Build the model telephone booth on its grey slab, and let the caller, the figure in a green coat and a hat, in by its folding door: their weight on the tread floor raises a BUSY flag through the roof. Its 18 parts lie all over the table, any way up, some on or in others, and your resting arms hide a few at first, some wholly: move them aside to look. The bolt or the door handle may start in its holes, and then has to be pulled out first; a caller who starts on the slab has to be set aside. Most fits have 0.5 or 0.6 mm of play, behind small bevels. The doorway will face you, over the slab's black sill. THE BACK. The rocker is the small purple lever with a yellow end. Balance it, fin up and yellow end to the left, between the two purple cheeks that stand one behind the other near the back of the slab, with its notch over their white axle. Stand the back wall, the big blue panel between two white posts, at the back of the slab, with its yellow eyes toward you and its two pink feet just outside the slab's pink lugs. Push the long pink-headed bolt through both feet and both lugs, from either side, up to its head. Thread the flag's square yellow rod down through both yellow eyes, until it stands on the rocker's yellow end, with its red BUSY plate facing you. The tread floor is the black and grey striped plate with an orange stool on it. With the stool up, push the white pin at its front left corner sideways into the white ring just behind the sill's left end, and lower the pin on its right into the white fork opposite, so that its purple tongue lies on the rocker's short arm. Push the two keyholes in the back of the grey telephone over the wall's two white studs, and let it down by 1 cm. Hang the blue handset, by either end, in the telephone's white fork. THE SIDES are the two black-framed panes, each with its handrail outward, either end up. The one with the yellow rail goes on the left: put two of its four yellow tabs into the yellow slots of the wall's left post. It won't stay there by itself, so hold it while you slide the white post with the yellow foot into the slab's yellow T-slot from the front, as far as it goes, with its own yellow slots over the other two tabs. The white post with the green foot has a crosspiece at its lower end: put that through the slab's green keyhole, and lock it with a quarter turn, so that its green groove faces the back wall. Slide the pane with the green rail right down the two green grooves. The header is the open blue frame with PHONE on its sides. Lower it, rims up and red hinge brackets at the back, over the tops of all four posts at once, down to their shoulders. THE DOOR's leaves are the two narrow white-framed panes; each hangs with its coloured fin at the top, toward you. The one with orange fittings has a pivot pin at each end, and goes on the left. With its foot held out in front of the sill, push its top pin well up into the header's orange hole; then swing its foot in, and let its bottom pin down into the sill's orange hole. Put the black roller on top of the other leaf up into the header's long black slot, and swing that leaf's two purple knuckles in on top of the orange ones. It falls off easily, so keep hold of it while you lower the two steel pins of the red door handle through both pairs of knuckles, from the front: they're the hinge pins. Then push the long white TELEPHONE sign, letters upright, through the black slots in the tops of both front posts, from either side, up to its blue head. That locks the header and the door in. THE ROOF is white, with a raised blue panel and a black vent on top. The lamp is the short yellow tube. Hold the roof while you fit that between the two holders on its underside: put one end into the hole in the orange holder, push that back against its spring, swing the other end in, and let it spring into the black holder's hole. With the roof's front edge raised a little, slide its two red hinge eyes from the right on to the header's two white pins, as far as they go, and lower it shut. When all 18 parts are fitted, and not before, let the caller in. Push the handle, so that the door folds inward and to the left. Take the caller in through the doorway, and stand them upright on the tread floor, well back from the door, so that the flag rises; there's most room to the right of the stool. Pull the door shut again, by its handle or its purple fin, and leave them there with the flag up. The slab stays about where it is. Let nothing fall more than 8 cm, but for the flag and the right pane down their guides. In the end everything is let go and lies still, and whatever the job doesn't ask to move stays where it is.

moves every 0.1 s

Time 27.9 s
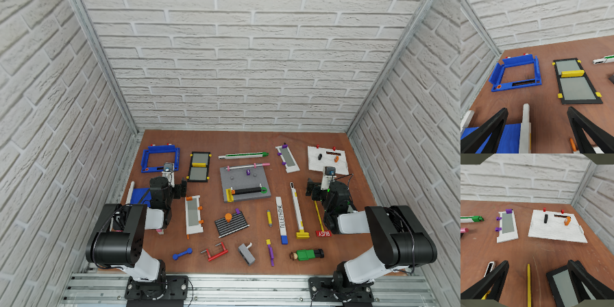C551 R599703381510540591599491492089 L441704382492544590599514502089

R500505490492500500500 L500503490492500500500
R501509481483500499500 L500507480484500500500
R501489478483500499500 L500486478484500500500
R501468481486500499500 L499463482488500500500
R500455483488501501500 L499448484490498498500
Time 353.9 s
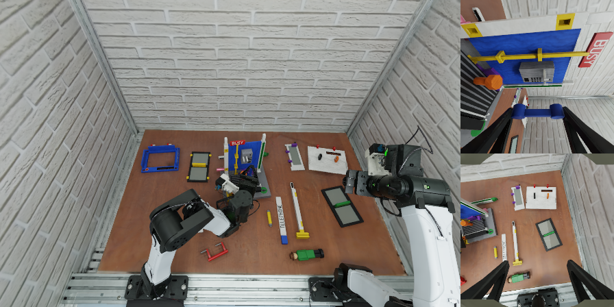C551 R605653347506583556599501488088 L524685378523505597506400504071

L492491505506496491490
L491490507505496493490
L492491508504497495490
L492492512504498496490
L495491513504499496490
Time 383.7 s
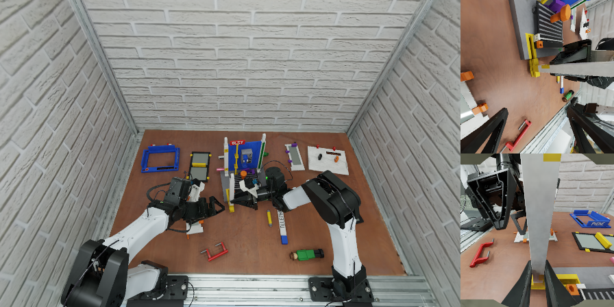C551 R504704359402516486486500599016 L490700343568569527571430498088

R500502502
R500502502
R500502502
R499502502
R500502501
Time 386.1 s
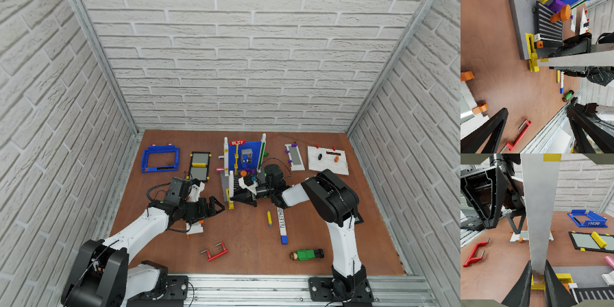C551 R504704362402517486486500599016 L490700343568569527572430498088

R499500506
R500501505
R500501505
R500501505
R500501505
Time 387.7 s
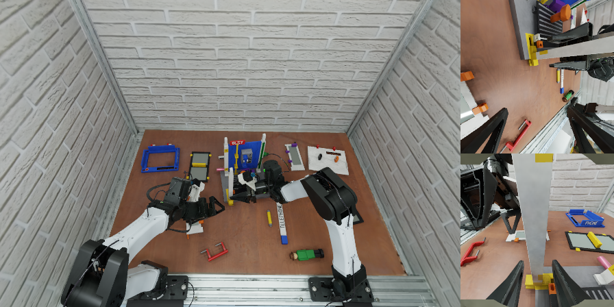C551 R503704366403517486486500599042 L490700343568569527572430498088

hold
hold
R504500500
R509499501
R516498502499500499500
R520497502
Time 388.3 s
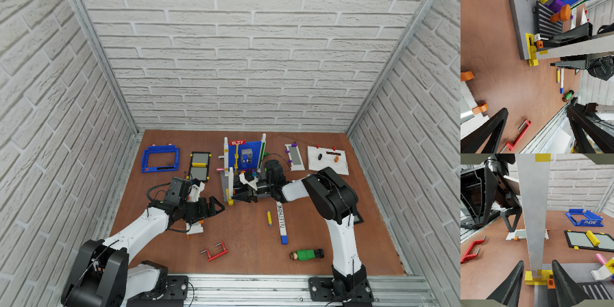C551 R506705367403517486486500599042 L490700343568569527572430498088

R520495501
R514491498
R511487497
R510486497
R511486498
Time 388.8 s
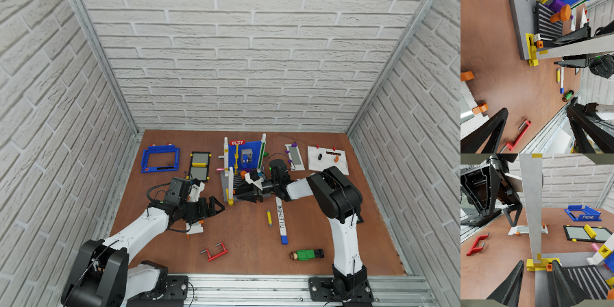C551 R511706368403518486486502599042 L490700343568569527572430498088

R511487499
R511487499
R509488498
R507488498
R504488497
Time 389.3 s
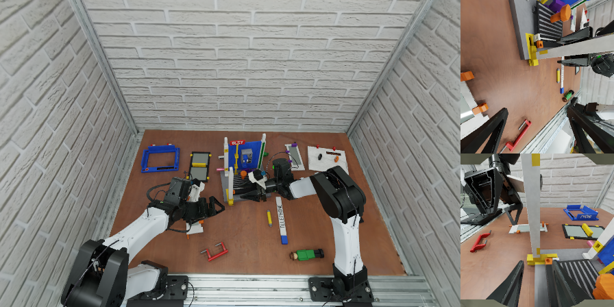C551 R514705368403518486486502599042 L490700343568569527572430498088

R503489497
R502488498
R502488498
R501489499
R501494499
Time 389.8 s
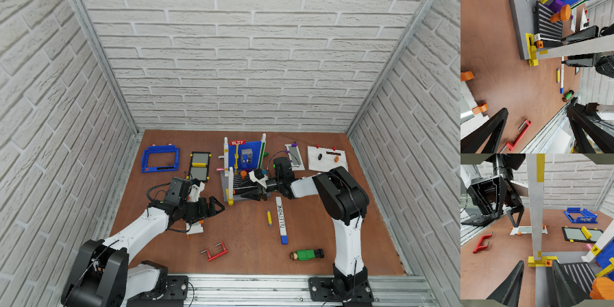C551 R514702368403518486485500599042 L490700343568569527572430498088

hold
R501502499
hold
hold
hold
R504497504495505496500 L490501512503499508500
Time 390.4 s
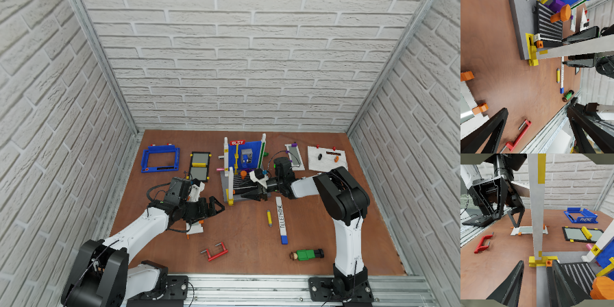C551 R514702367403518485485501599042 L489701343567569527572431498088

R508494507490511491500 L481502525506498516500
R513485510488515489500 L475498537508497520500
R515480513488518488500 L473493545510497521500
R515482513488517489500 L472492543510496519500
R518485512488518488500 L472493542508497519500
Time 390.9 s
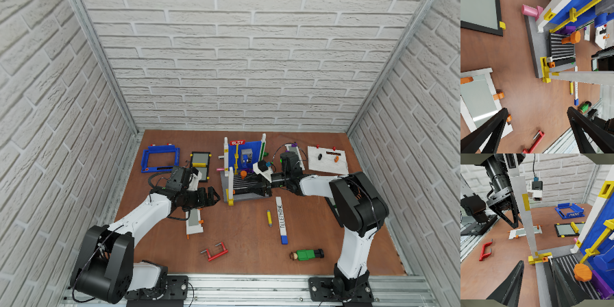C551 R519693370403526498501510600042 L483700355551579534585447496088

R520488511487519488500 L472493542507497519500
R522487510488519488500 L473492542507497519500
R524486510489520489500 L474492543507497518500
R526487511489520489500 L474493544506497518500
R527489511489520490500 L473494546506496518500
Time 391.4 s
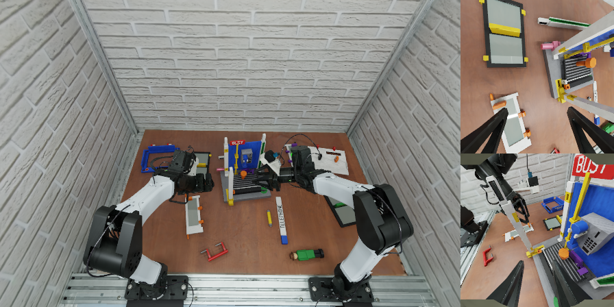C551 R528684373408537515522517596042 L475698371533585541594466495088

R529490510489520490500 L475495547506496517500
R530490510490520490500 L477497547506496517500
R530488511491520490500 L479498548505496516500
R535485511491522490500 L481502549505496516500
R539482512492524490500 L483504550504497515500
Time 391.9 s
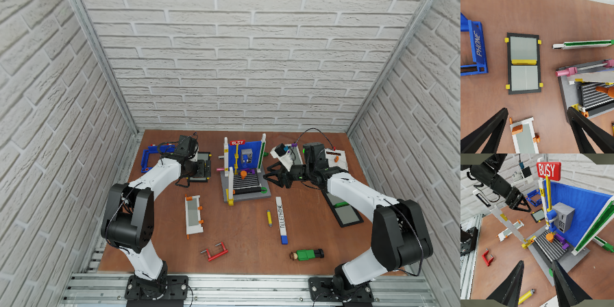C551 R538679374417548528542523588042 L470699387517587546598482496088

R533486511493520492500 L486504538503497512500
R535486509493520491500 L489505533503497510500
R537488507492521491500 L490505529503497509500
R533490506493519492500 L492503526503498507500
R536487503494520492500 L494502524503498506500
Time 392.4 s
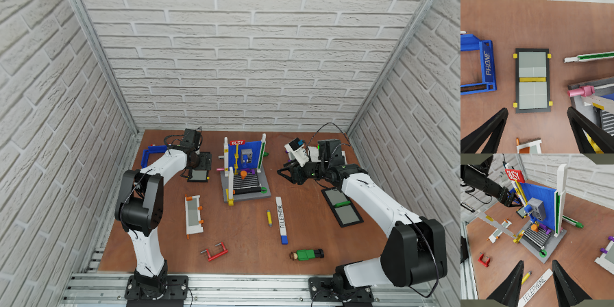C551 R553673375431559542565524572042 L468703399506587548600494498088

R539486502494521491500 L495501522503499505500
R535488502494519492500 L496499520503499504500
R538486500494520492500 L497505522504499503500
R540487496494521491500 L498510524504499503500
R537489496494520492500 L498511524505499502500
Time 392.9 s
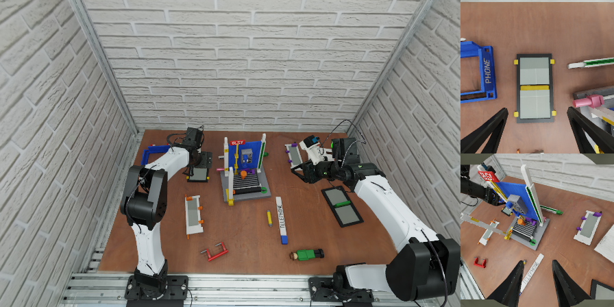C551 R566669372447568551581522555042 L467706404503587549600498498088

R539487493494520492500 L497513520503499502500
R541487491494521492500 L497513515
R538489491494520492500 L497511513502499501500
R539488487495520492500 L497507512
R540487485494521491500 L496503510
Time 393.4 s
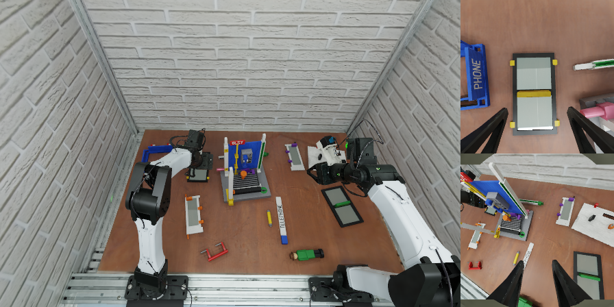C551 R579665367465576555592518535042 L468711406503588548600498498088

R538488485495520492500 L497500510
R538487482495520492500 L498498510503499501500
R539487479494520491500 L498498509
R538488479494520491500 L498498509
R537486478495520491500 L497498508
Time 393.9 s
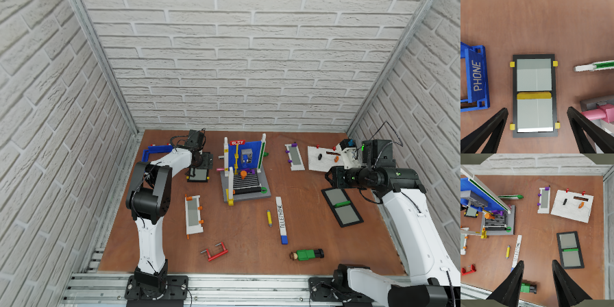C551 R592661359484582555599511513042 L468711407502587549600499498088

R534488477496518492500 L498498506
R531488479497517493500 L498499504
R523490485498513494500 L499499502
R519490489498511495500
R517490492499510495500
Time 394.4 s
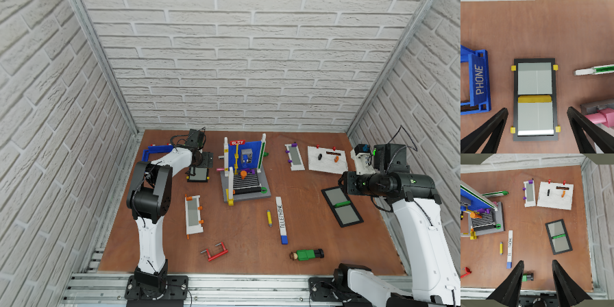C551 R599658351496585553600505499042 L467711408501586550600499498088

R517489493500510495500
R515488494501509496500
R514488495501508496500
R512490498502507497500
R511490500502506497500
